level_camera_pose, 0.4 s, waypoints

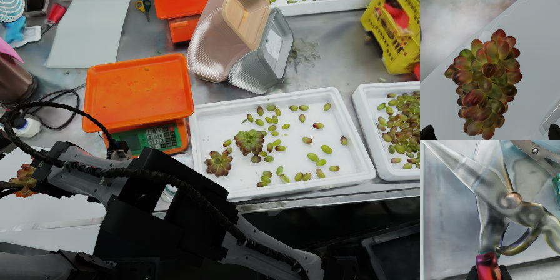R -235 602 141, 12 99 8, 99 -12 -3, 18. L -479 493 166, 20 92 32, 65 12 -75, 93. Camera 654, -4 90 43, 100 4 0
R441650285512599508599488497018 L380623291520592532565512425093

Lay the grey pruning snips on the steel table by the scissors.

R441656285511599507599489499011 L380623291520593532565512425093
